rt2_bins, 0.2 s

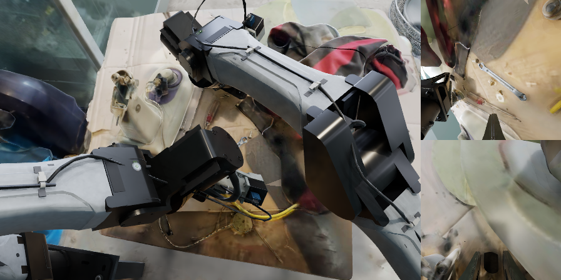R 439 30 19, 55 -28 -79, -45 -89 1, 27. L 239 59 57, 61 -19 -77, -73 25 -64, 0. Camera 53 -3 559, 38 13 -92, 16 -98 -8

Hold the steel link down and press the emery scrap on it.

0 127 129 124 128 131 128 180 128 128 128 128 128 128 255
